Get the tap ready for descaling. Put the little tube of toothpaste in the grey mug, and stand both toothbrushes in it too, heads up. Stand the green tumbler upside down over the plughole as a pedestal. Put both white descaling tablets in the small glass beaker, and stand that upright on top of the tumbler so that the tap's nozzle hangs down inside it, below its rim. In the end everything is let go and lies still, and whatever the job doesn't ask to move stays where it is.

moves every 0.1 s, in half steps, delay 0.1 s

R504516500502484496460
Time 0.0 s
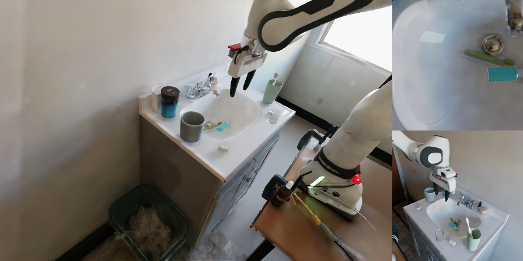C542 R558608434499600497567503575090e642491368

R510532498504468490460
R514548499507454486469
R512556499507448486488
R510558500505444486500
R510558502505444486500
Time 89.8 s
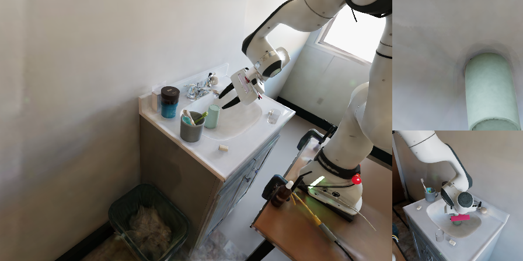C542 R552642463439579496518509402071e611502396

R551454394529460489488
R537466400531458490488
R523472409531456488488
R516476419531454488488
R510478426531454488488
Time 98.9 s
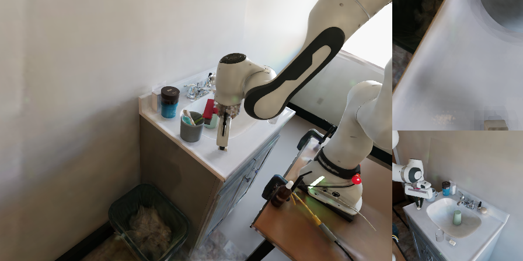C542 R545642389513599497520500598017e619495378

R506502498
R506502498
R506502498
R506502498
R506502498
R506502498
R506502498
R506502498
R506502498
R506502498
R506502498
R510464502500508500500
R514428507502516500500
R523394513502532502500
R531368518502546502500
R539360518502554502500
R547360520502558502500
R555376523502560502500
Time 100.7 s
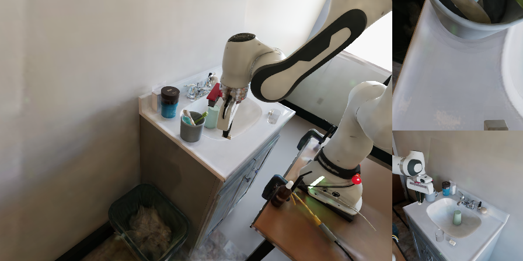C542 R547628394511599497540498592017e632492375

R561390527500560502500
R568410533500560502500
R574422540498560502500
R580440544498560502500
R582450548496558502500
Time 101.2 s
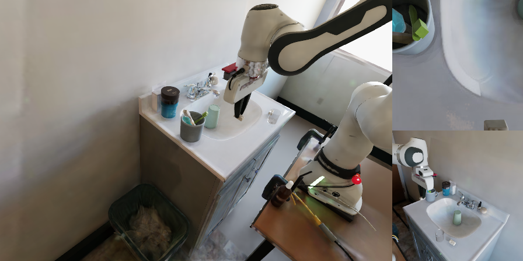C542 R556612403507600497569497572017e650492370

R565464531496544502500
R567472531496542502500
R568478533496542502500
R561480529496538500500
R566482537496540500500
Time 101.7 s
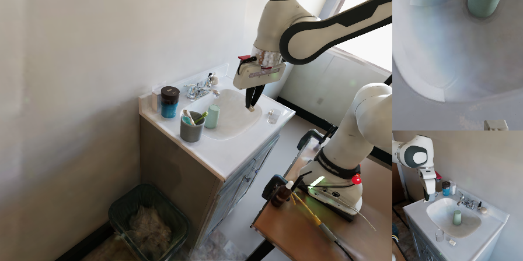C542 R567609413504600495587499550017e659493365

R570482542496542500500
R564482537496538500500
R568482541496540500500
R570482546496542500500
R562482539496538498500
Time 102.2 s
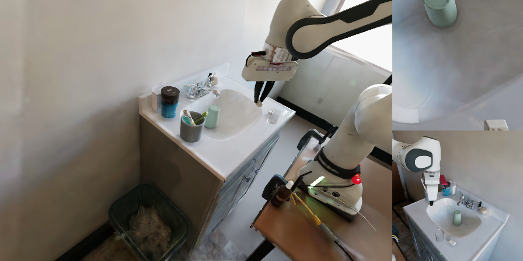C542 R577608423501600493596501528017e663494361

R566484541496540498500
R570486546494542498500
R562486537494538498500
R564490541494540498500
R566494543494542498500
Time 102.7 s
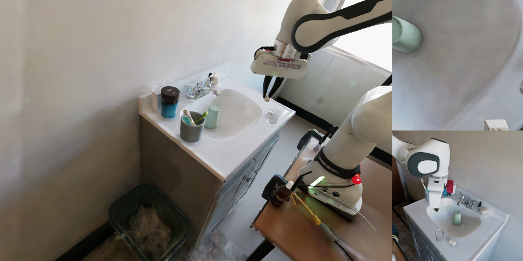C542 R588609434498600493600502504017e663495359

R556494537494536498500
R558502541494540500500
R558510547492542500500
R548512542494538498500
R546524548494538498500
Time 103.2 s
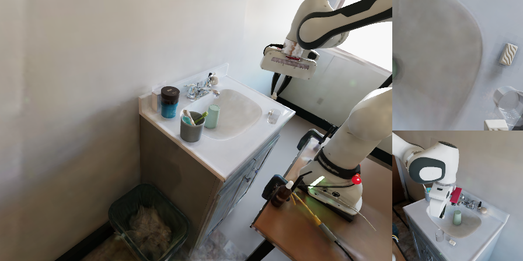C542 R600610442495599491598503480017e662495358

R540528548494538498500
R538530548494536498500
R524520535494526498500
R518518533494524498500
R512512531496522498500
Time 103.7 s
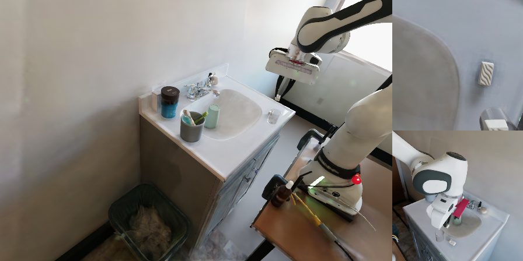C542 R608616449494599490592502462017e658493362

R512512531496522500500
R511510529496518500500
R509508524494516500500
R505504522494516500500
R503504522494516502500
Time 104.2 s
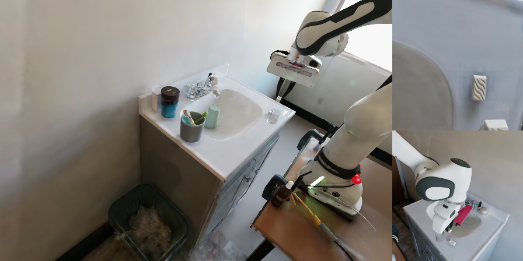C542 R611619452494599490588501453017e655492366

R501502522496514502500
R501502522496514502500
R499500518496512502500
R495496514496510502500
R493494512496508502500
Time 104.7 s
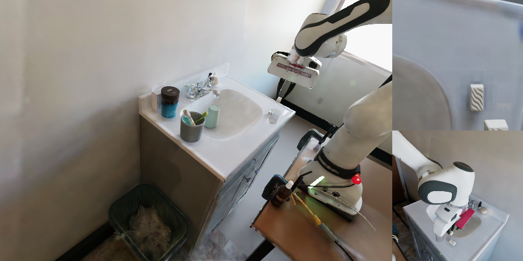C542 R613621454493599490586500449017e654492368

R492492510496506502500
R492490510496506502500
R492490510496506502500
R492492508
R494494502
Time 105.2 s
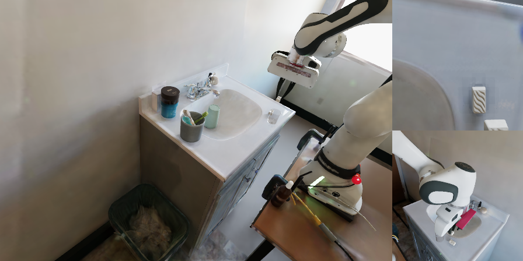C542 R613621455492599490584501446017e653492369

R496496496
R496498494
R496498494
R496498494
R498498496
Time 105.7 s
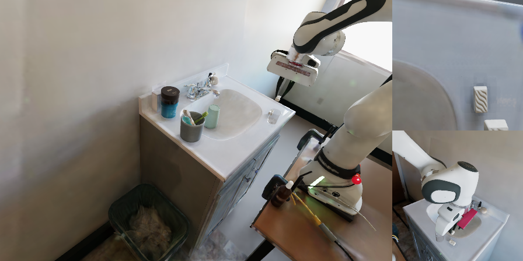C542 R612620456492599488584500446017e653492371

hold
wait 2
R504528506
R507558512
R507558512
R507576516
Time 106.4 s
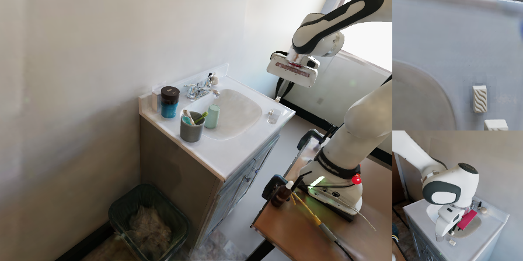C542 R613623456492599487583499445017e652492373

R507580518504494500500
R505572516506494500500
R505566512504494500500
R506558508504494502500
R504540508506494502500
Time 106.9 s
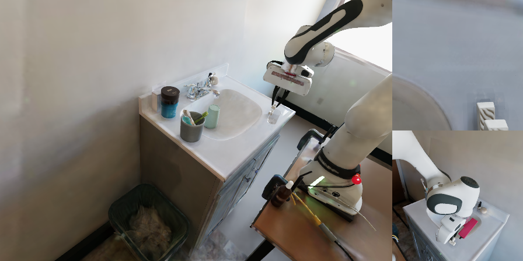C542 R613633457493599487583498444017e646492382

R504528508506494502500
R504518506506494502500
R502512506506496502500
R502510506506496502500
R502510506506496502500
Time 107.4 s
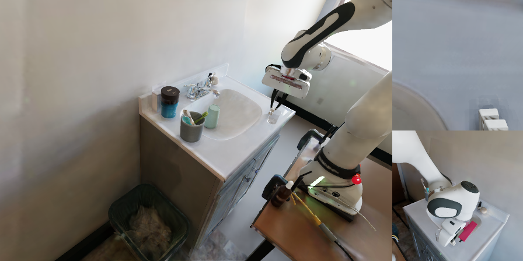C542 R614637458493599486583498445017e643492386

R502510506506496502500
R502512506506496502500
R502512502504496502515
R502508498502496500515
R502504496502498500510
hold
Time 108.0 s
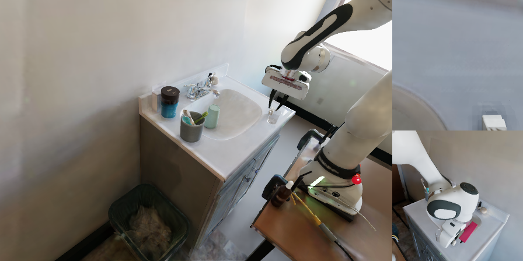C542 R614639459493599488584500446030e642492387

hold
hold
R500496500490500507500
R500496500477500515500
R502496500467500520500
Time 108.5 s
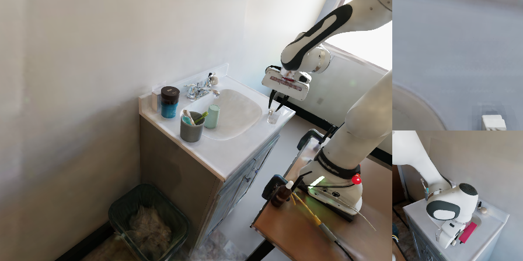C542 R614639458491599487584501446030e642493388

R502496508461498522500
R501498514459498522500
R501502516459498520500
R501504516459498520500
R503504516457498522500
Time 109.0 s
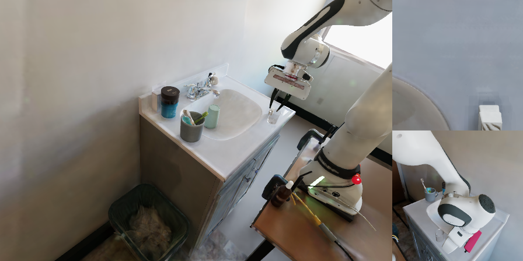C542 R614638457477592468584502446030e639494395

R503508514465498516500
R503512516473500511500
R501516512484500505500
R498514508488500503500
R498508506490500502500
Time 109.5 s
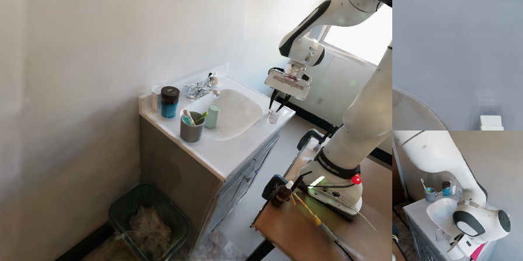C542 R615641458470584455584501446030e633499405

R496502506492500502500
R496498506492500502500
R496498506494500504500
R496498504494500504500
R496500504494500502500
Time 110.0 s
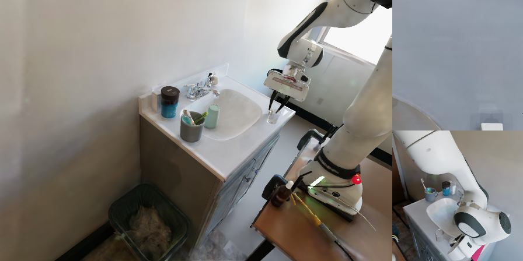C542 R615642458470584454585501447030e632500407

R496502504494502502500
R496504504492502502500
R496504504492502502500
R498506504494500502500
R498506502494500502500
R498506502494500502500
R498506502494500502500
R498506502494502502500
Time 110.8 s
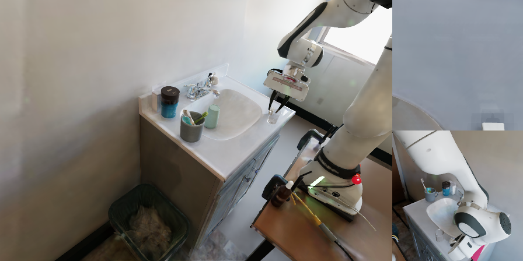C542 R614642458470583454585501447031e632500407

R498506502494500500500
R498506502
R498506502
R498506502
R500506502
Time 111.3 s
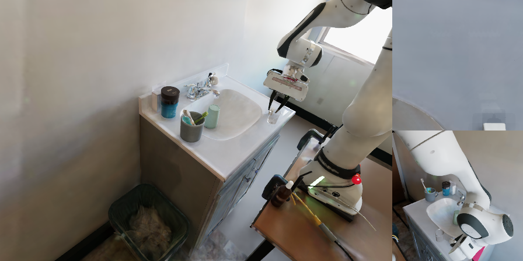C542 R614642459469582452584500446031e632501409

R500506500
R500506500
R500506500
R500506500
R500502500502500498491
R502500500502502498491
R502500500502502498483
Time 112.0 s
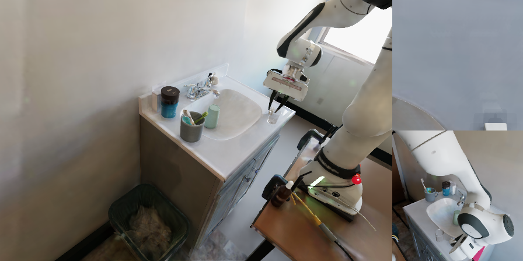C542 R614642459469581451585500447026e631501409

R502500502502502498485
R502478502506492504487
R504456500509484510492
R506450500513472519492
R508444496517464525492
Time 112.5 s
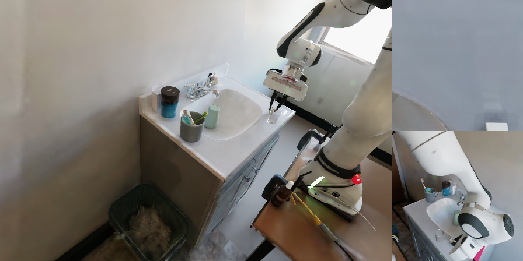C542 R614642459469581451587503450018e631501409

R510444493519458529490
R511444489518456531490
R511448487518454531490
R511450483518454531490
R513452483518452531490
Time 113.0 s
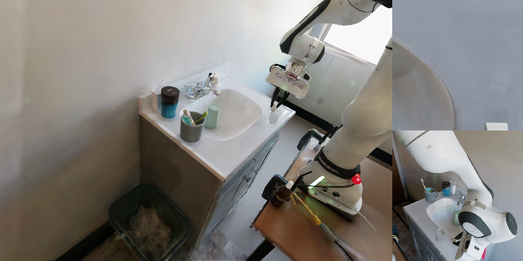C542 R614638460467581452594523475018e634499407

R513452481518452531490
R513454481518454531490
R511454479518454531490
R511454479520454531490
R513456479520454531490
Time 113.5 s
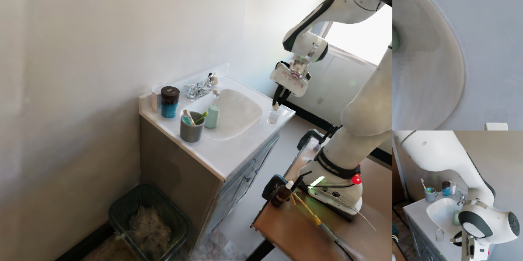C542 R615635460465580451590542505018e635498406

R513456477520454531490
R513456477520454531490
R513456477520454531490
R511456477520454531490
R511456477520454531490
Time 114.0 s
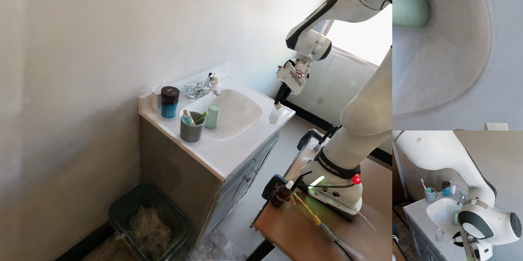C542 R616632460464579451575556535018e637498404

R511456477522454531490
R513456477522454531490
R513456477522454533490
R513456475522454533490
R513456477522454531490
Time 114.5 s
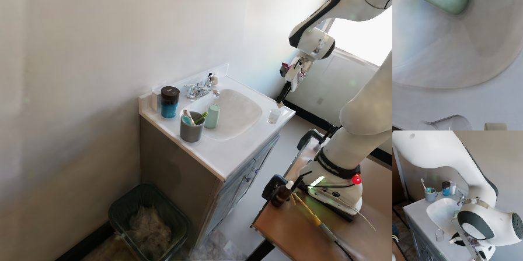C542 R617630459462578451553562558018e638497402

R513458477522456531490
R511458477522456531490
R511458475524456531490
R513458475524454533490
R513456475524454533490
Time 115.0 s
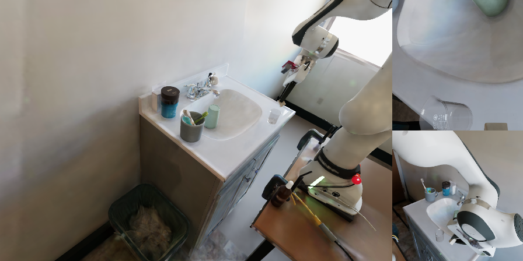C542 R618627459460577450519560578018e640496401

R513456477524456533490
R513458477524456531490
R513458477524456531490
R513458477524456531490
R513458475524456533490
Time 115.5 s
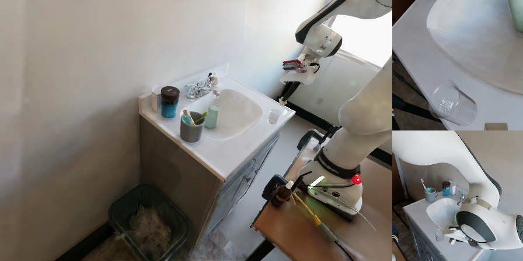C542 R619625458459576450485548586018e641496399

R515458477526456533490
R515458477526456533490
R515458477526456533490
R513458475526456533490
R513458475526456533490
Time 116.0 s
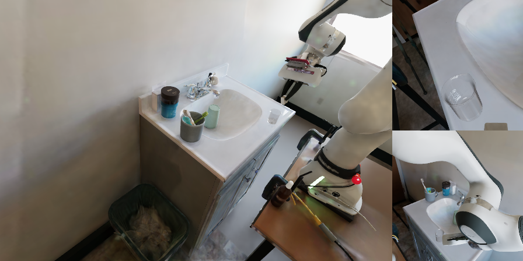C542 R620622458457575450454529584018e642495398

R515458477526456531490
R515458477526458531490
R515458477526458533490
R513462477519470525490
R511466479511480515490
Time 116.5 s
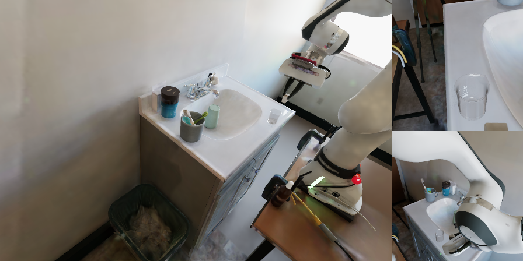C542 R621620457456574450430507572018e643495396

R509470478508490508490
R507470480504494504490
R507472480504496504490
R507472480
R507474482
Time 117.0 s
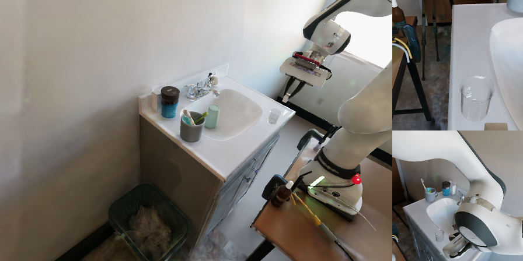C542 R622619456455574449426502568018e644494395

R505478486
R500486492
R498494496
hold
R498506502
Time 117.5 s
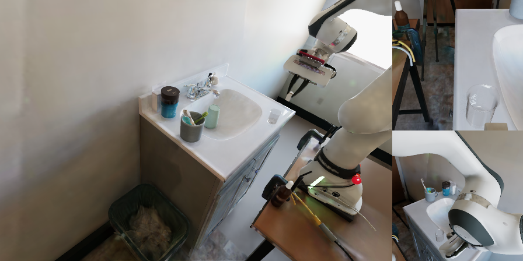C542 R623615454454574451426499567018e646493391

R498506504
R500506506
R500506506
R502506508
R502506508
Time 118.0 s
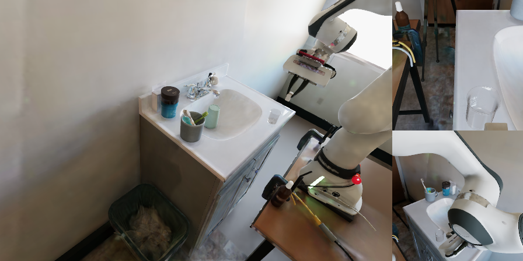C542 R622615453454574450426499567018e646493390

R502506508
R502504508
R502504508
R500502508
R500500508
R500500506
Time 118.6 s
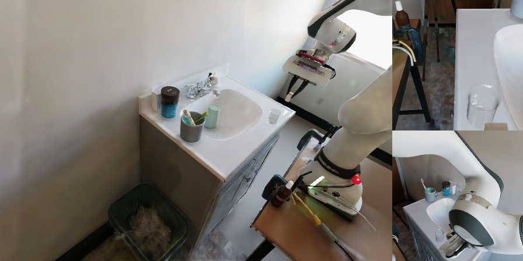C542 R622616454455574450426500567018e646493391

hold
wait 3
R477498477492500506490
R456498454485500511490
R437496433479500517490
R428494416475500523490
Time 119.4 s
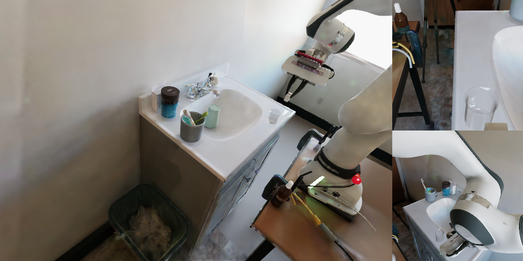C542 R620616453454572448426500567018e645494392

R430498416475500523490
R438500425477500521490
R455500444485500517490
R470506460491500514490
R481510473495498512490
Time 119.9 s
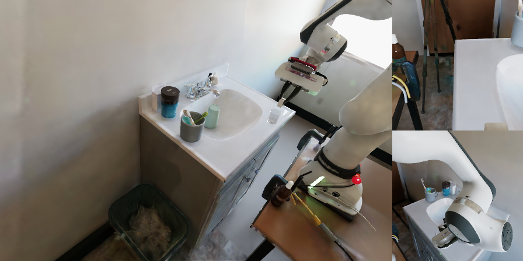C542 R610617442447561441426503568018e644494394

R487514479498498510490
R491520484498498510490
R491524486500498508490
R493526488500498508490
R492524492502498508490
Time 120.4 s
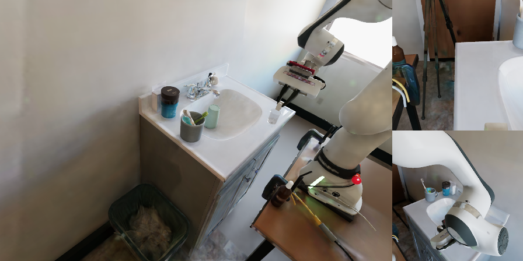C542 R609620440446558439426503568018e642495396

R492522494502498506490
R492522494504498506490
R492520496504498506490
R492516496504500506490
R492512496504500506490
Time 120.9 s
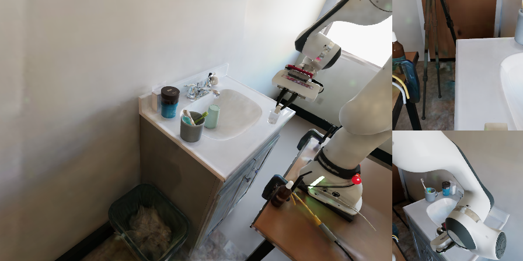C542 R609624439446558439426503567018e641496400

R492508496504498506490
R492506496504498506490
R492504496504498506514
R492504496504498506509
R492504496504500506505
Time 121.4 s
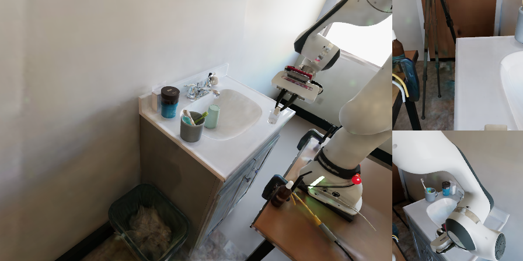C542 R609625439446558439426503567024e640496401

R492502496504500506500
R494502494
R496502494
R500502494
hold
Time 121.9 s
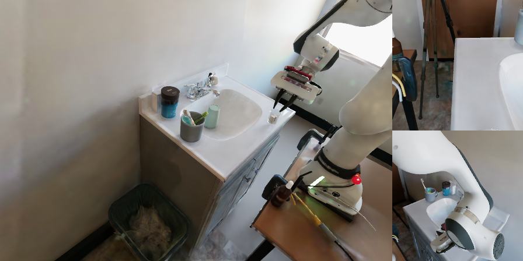C542 R608626439445557439426500567026e640496401

hold
hold
hold
R498496500
R498496500
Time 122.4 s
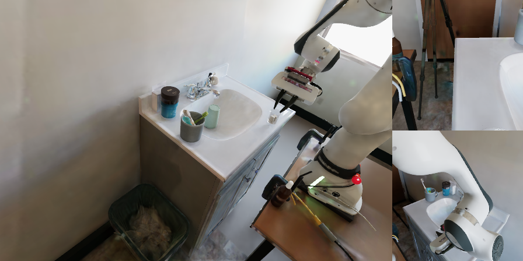C542 R608626439445557439426500567026e640496401

R498496500
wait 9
R515474515
R533446530500502496500
R550454541504514490540
R562468541507522486540
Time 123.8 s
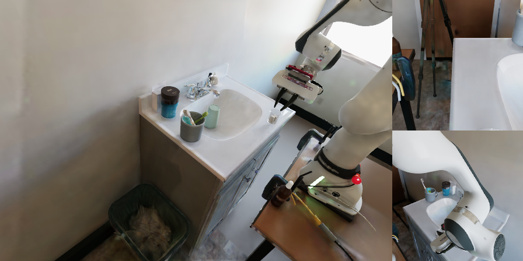C542 R609624441444559441427499568033e641496399

R560486533507524486528
R547498520505518488509
R536512510503516488500
R530518505502514490500
R526520505502512490500
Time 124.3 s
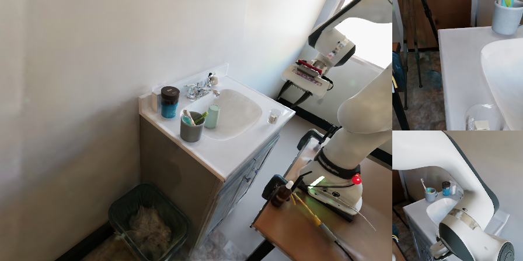C542 R617621447440564452437499577067e646494394

R526518505502512492500
R524516505502512492500
R522514507504512492500
R520512507504512494500
R516510507502512494500
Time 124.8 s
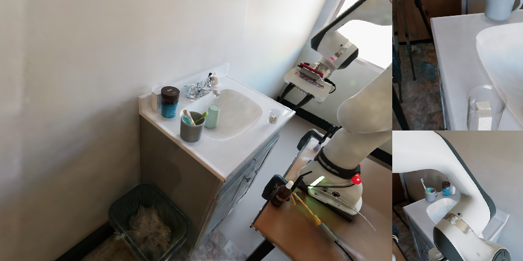C542 R621624448440568457442500581067e646494393

R512506505502510496500
R508502502500506498500
R504500502
hold
hold
